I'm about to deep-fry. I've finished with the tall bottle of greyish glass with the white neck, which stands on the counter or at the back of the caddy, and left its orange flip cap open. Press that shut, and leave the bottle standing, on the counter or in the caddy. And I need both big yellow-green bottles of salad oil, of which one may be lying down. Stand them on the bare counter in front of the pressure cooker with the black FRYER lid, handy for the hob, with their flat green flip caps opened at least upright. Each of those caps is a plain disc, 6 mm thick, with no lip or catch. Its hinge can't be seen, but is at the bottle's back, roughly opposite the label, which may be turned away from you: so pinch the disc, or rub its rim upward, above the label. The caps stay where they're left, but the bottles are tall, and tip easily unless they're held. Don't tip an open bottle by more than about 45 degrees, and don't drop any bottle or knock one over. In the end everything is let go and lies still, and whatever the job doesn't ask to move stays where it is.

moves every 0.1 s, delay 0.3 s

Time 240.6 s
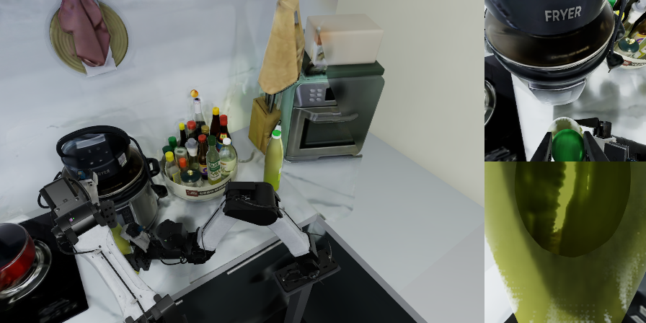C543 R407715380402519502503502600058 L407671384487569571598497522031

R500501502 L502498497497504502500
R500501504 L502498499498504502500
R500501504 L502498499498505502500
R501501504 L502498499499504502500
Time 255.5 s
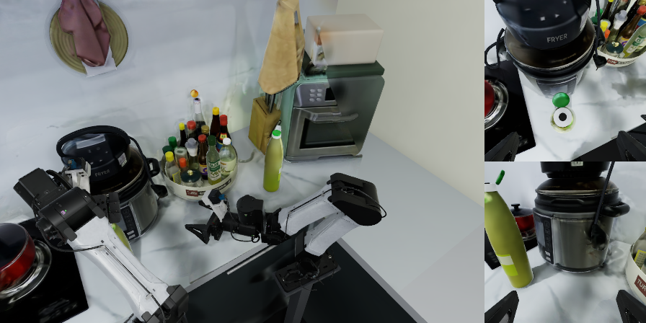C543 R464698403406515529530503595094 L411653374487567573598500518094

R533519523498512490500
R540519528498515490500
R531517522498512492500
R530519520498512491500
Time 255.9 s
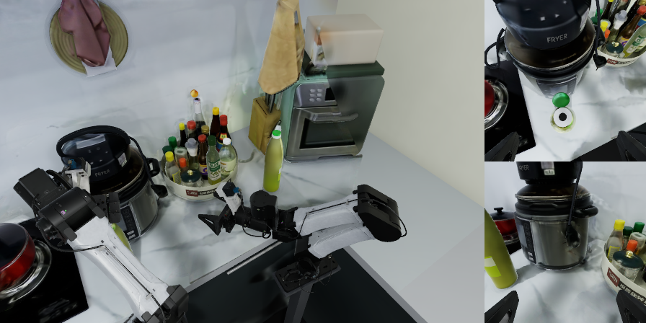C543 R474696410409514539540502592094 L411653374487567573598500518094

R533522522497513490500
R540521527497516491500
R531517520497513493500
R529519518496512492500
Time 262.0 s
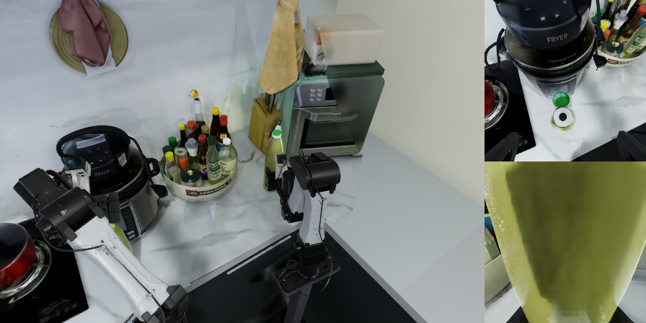C543 R532717476474516595597500526055 L411653374487567573598500518094

R500486498
R501477496
R501468493
R502460492504500501490
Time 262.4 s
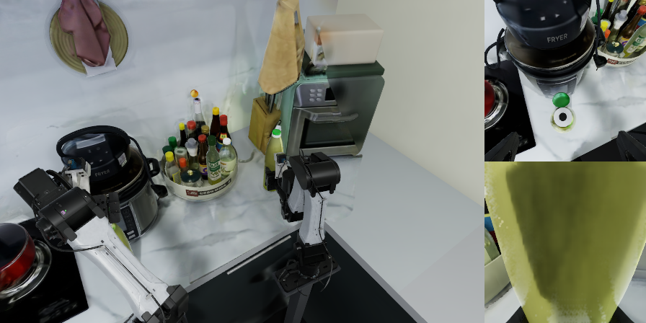C543 R532717477474516595597500526055 L411653374487567573598500518094

R501466495505500501490
R500477499505500501490
R500486502504500501490
R499485503505500501490
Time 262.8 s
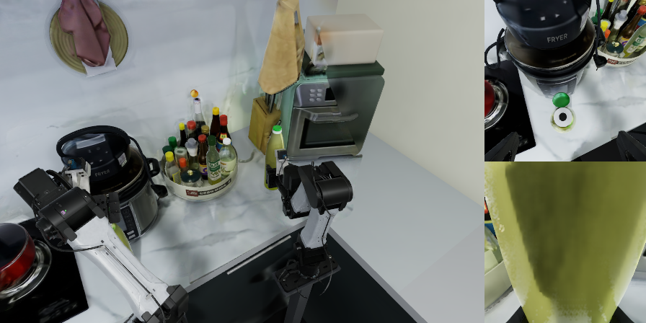C543 R532712474474519595597500526055 L411653374487567573598500518094

R499479504508500502490
R499475505509500502490
R499474505510500502490
R499475504510500502490
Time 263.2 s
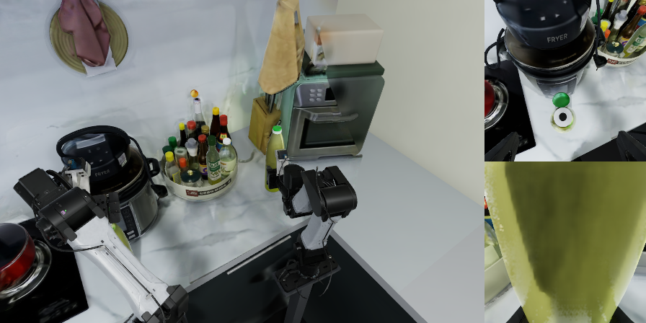C543 R532713473474524594597500526055 L411653374487567573598500518094

R499478503509500502490
R500483502507500502490
R500488501505500501490
R500493500
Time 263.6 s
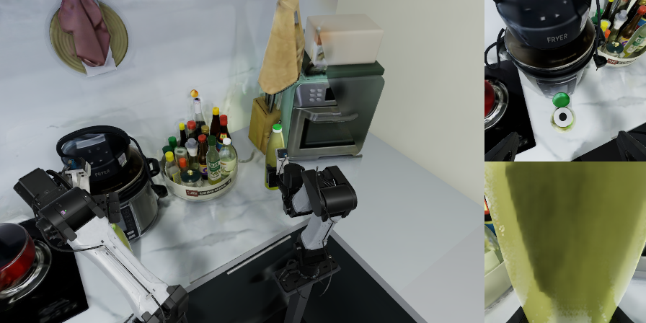C543 R532712474474521594597500526055 L411653374487567573598500518094

R500497500
hold
R500503500
R500503500
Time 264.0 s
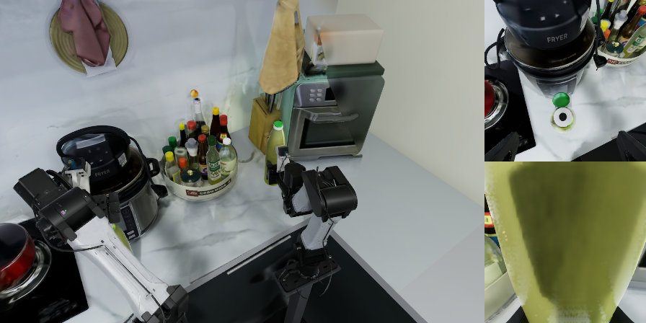C543 R532707474474515595597500526055 L411653374487567573598500518094

R500503500
R500503500
R500503500
R500503500
R500503500
R500503500
R490500489498495500490 L507502504501504499500
R479497478498490499490 L513504508503508499500
R471495468498487499490 L518505512504512499500
R473502471497488499490 L517502510504511500500
R474514469494488498490 L518499511506512501500
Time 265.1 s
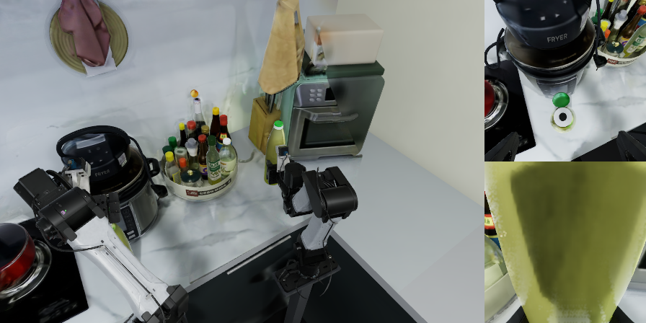C543 R531705474473514595596500527055 L411653374487567573598499518094

R475522469491488496490 L520499513506513501500
R471522463490486495490 L523501514507516500500
R478518471492489496490 L518499512506513500500
R477517472493489496490 L518499512507513500500
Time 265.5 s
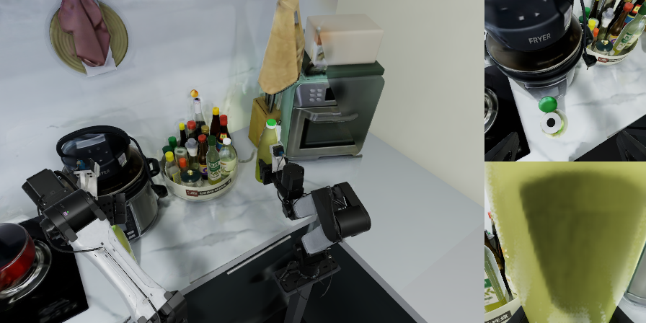C543 R523697467462507592592499538055 L414655376494566575599498510094

R475522471492488495490 L521499513507514500500
R471523466491486494490 L525500514507516500500
R470521465492485495490 L526500515508517500500
R470521466493484495490 L527500516508518500500
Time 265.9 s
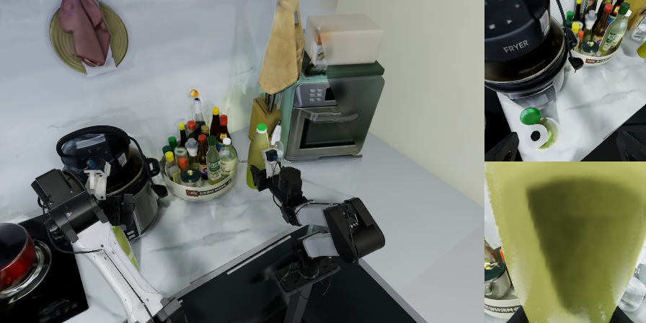C543 R513696457448508585585499552055 L420657380504563577600497497094

R473523470493485495490 L525500514508517500500
R472525470494484494490 L525499515509517501500
R470524468495482495490 L527499515509518501500
R473522471496484495490 L525498514509517500500
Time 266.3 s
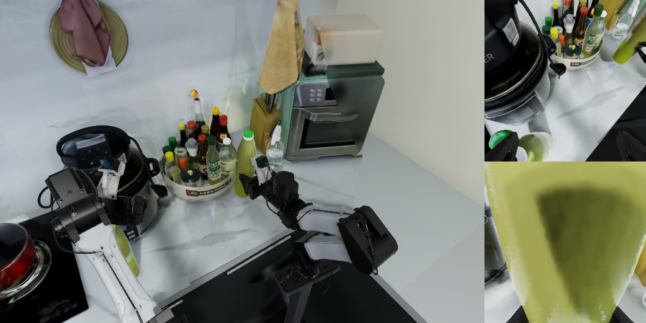C543 R502695447434509575575499566055 L428659385517560578598496481094

R471522471496482496490 L517496509507512500500
R469520471497481497490 L509495505506507500500
R473516475498483498490 L506495503504505500500
R471512472500481499490 L506497502503504500500
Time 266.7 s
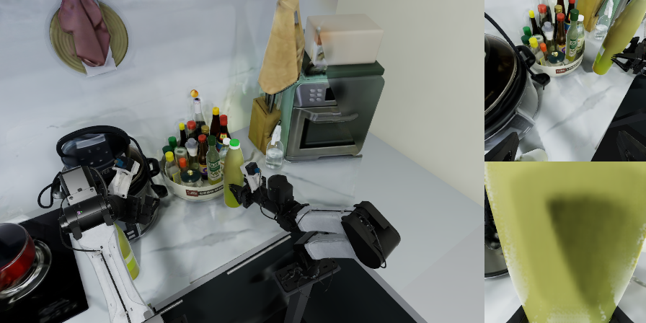C543 R492698438423513562562499578055 L434660389529556578594497467094

R469507470501480501490 L506498501503504500500
R473503473501482502490 L506498501503503500500
R470502471501480502490 L505498500502503500500
R468497471502480503490 L504497500
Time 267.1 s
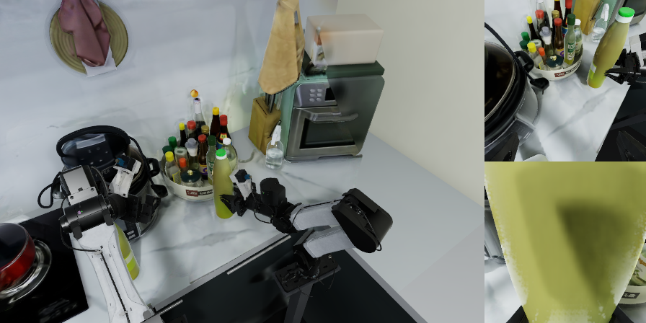C543 R483704431414518547548500588055 L435660390530554578594498465094

R470495475503482503490 L502498499
R468495472503480504490 L501498499
R467496471502479504490
R471497474502481503490
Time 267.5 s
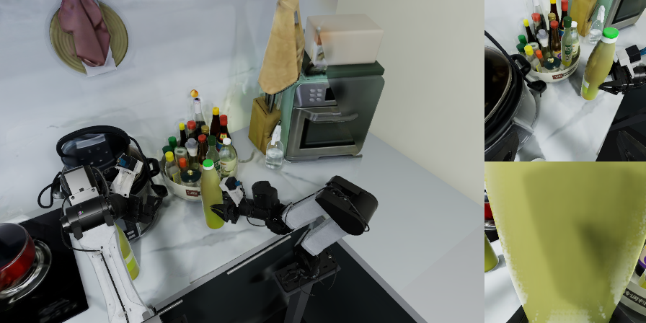C543 R473708422407520530531501595055 L436659391532553578593499462094

R470498471501480503490
R469499469501479503490
R472501472501481502490
R472504469501480501490
